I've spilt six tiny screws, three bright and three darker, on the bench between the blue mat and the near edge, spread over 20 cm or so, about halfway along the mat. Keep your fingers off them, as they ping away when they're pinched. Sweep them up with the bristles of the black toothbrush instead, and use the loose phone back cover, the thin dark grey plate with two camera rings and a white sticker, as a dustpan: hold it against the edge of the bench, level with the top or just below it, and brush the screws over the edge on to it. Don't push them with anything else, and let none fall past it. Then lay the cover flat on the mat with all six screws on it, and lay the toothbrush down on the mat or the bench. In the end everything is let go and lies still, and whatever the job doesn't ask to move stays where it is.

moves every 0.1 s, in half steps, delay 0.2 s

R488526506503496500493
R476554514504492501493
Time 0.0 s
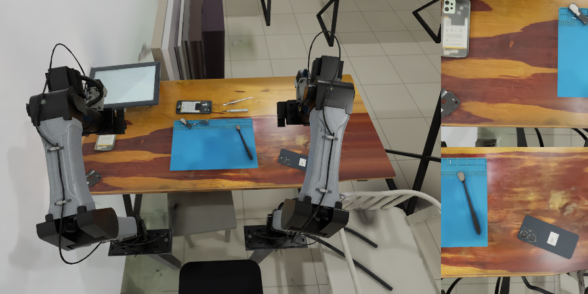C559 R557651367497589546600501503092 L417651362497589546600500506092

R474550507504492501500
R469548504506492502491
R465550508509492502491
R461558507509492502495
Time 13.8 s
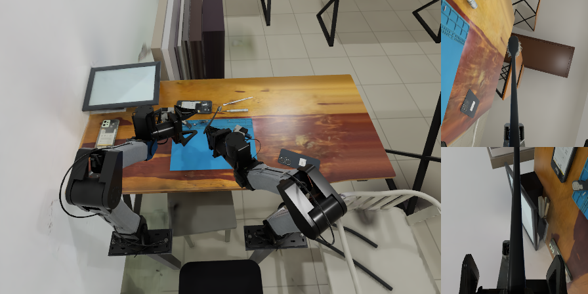C559 R487682381444516581492597476012 L479683390586522546510404527077

L526502513503494500473
L520500516502492501473
L520500516502492501487
L516496518504492501500
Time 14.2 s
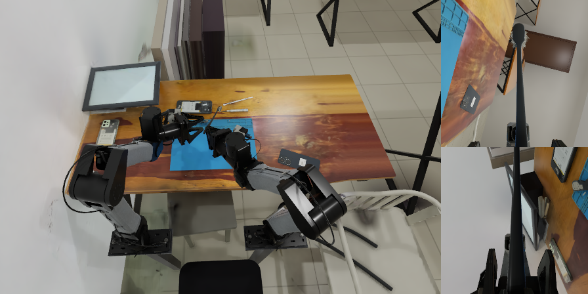C559 R487682381444516581492597476012 L485685389587522544510404527037

L514492518504492501500
L508488519506492499500
L508486519507494501500
L510486520507494501500
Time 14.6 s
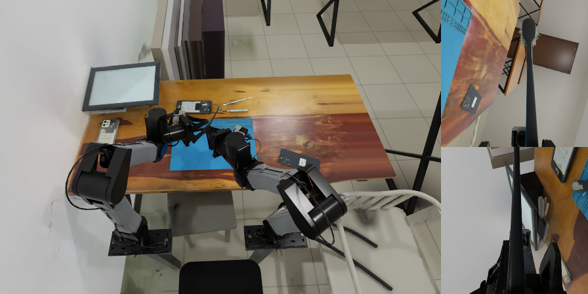C559 R487682381444516581493597476012 L488686389587523544510405528036

L515486520507494501500
L511482521507494501500
L505478522508494499500
L501476521508494499500
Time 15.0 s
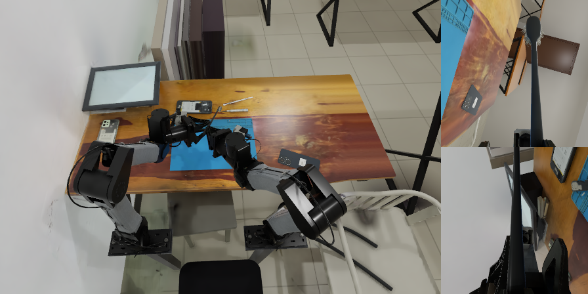C559 R487683381444516581493597476012 L490688389587523543511405529036

L501476521508494499500
R500496500 L501476521510494500500
L501476521510494500500
L499480517508494499500
L499488512506496499500
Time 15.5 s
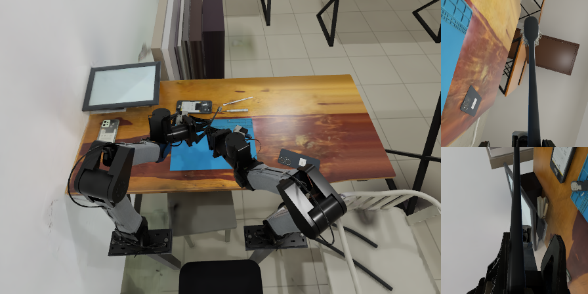C559 R487683381444516581493597476012 L490686390587523545510405528036

L499494504
hold
hold
hold
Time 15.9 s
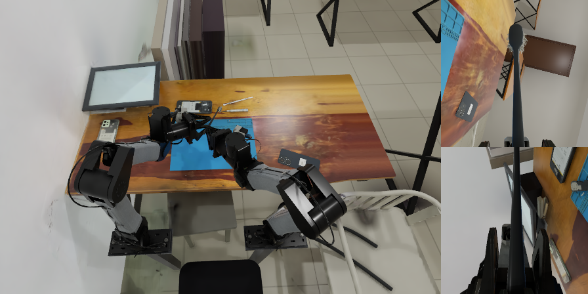C559 R487683381444516581493597476012 L490685392586521546510404526036

hold
L502496501
L502494501
L503496500500500500494
L501500498500500500494
L500500497499500502488
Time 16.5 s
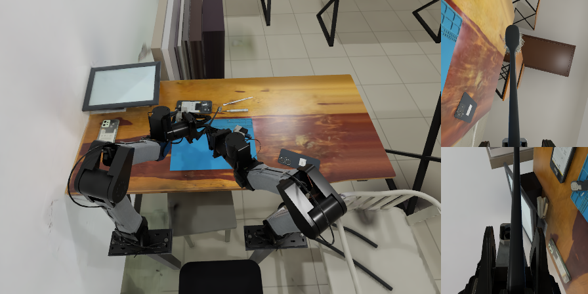C559 R487683381444516581493597476012 L490684392586521547510404525033

L498500499500500500488
L498500499500500500488
L498498499500500500489
L498500499500500500491
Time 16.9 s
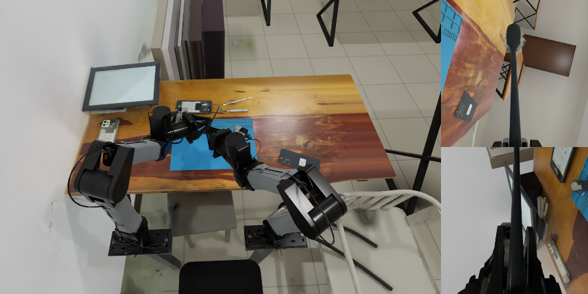C559 R487683381444516581493597476012 L490685392586521546510404526016

L498498499500500500493
L498498499500500500494
L497498500500500500495
L497498500500500500495
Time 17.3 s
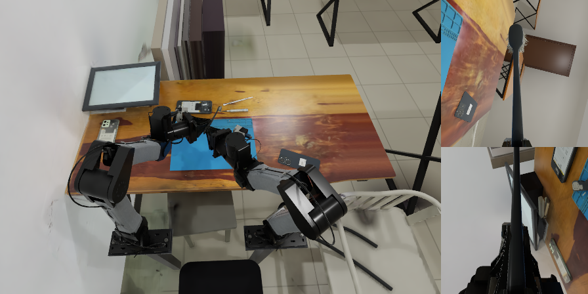C559 R487682381444516581493597476012 L490685392586521546510404526009

L497498500500500500504
hold
hold
hold
hold
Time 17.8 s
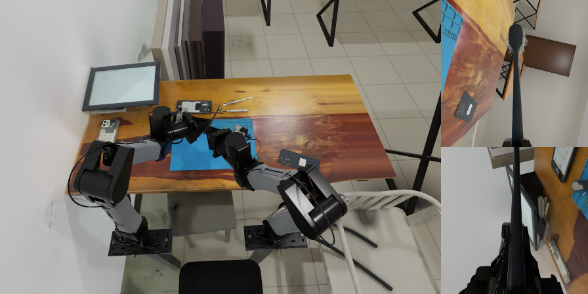C559 R487682381444516581493597476012 L490685392586522546510404526009

hold
hold
R502500501500500500532
R502500501500500500532
R502500501500500500518
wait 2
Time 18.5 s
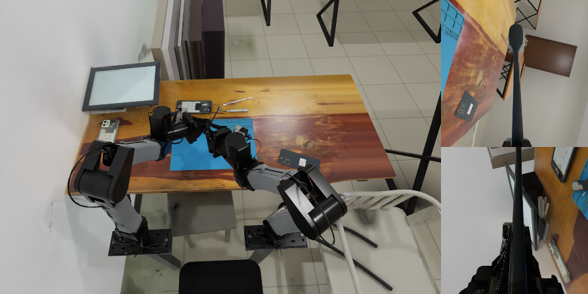C559 R487682381444516581493597476043 L490685392586522546510404527009

hold
R510498487 L480500502506502502500
R521494473 L459502503509506505500
R546502465491504498500 L449510493520516510500
R565520462484508495500 L452516480529526515500
R577532477477514494506 L462520465538536520500
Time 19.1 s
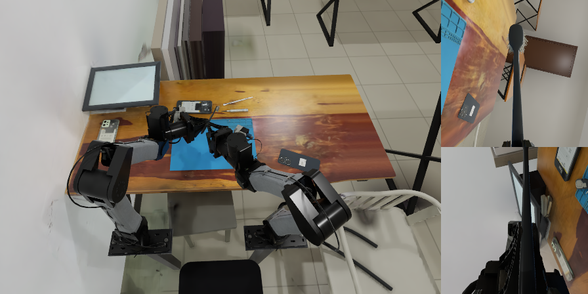C559 R489680378443516581493597476043 L485686393585523547512404524009

R583538489471516495506 L465522460542540521500
R582544496468518495507 L467518458547542522500
R578538498468518495505 L465514460551542520500
R574528500470518496506 L464508464556544519500
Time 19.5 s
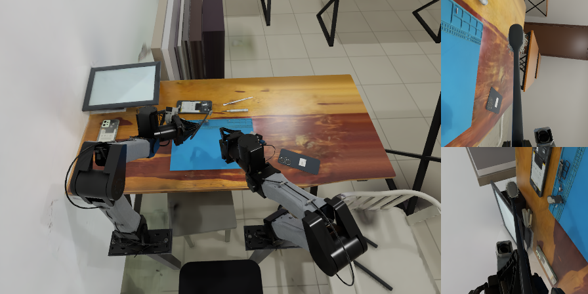C559 R503686375452533582496592461050 L478691388589528537526404510009

R573514504473518499500 L465506467559544519500
R572502509477518500506 L465506470564544520500
R571504507477516500500 L464510472568544518500
R571508507477514497506 L463518476566544516500
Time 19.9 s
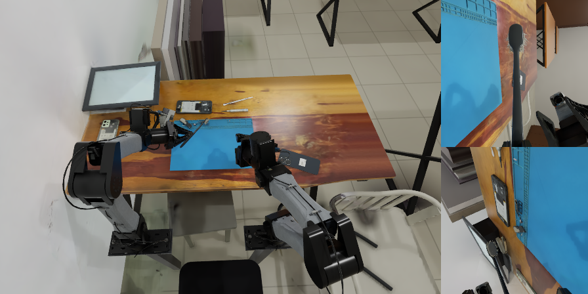C559 R517693373464552577495582443058 L471694382591534525537408490009

R571512507477514494500 L460526479566544516500
R572518509475514493505 L460528483569542516500
R573520507473514492500 L458528485570542514500
R575520508473514492506 L458532485566540516500
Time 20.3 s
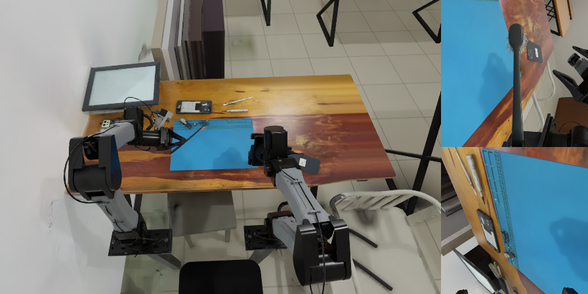C559 R530697373474566571490571430065 L465696376591539513542416465009

R577520509475514490505 L457538484564540520500
R578522508473514489506 L455542483560538521500
R579524506473514489500 L455542480554538522500
R581524508471514488506 L455544477550536521500
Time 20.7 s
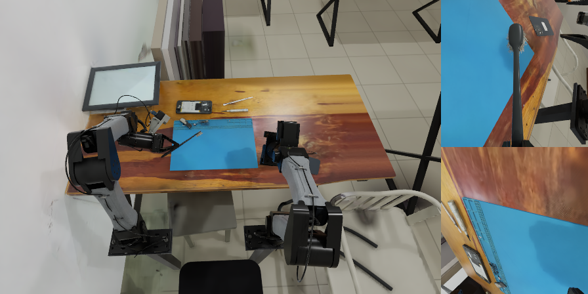C559 R542702373483579559485558420072 L458698373589545508539434436009

R583524507471516488500 L453546476547536522500
R587526505470516486506 L453546473542536521500
R592528503471518485500 L454546471540536521500
R594530503470518484506 L455546470538536520500
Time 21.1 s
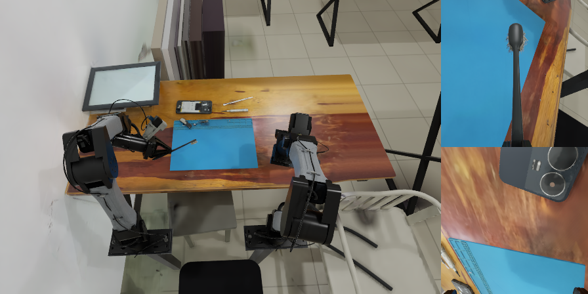C559 R554706373490588546480543412079 L451702369584555505533457416009

R593530502468518485500 L456544465535536520500
R568520500477512487500 L471536469521526512500
R562518498480512487500 L476534466517524511500
R558518497480512487500 L480532464514522508500
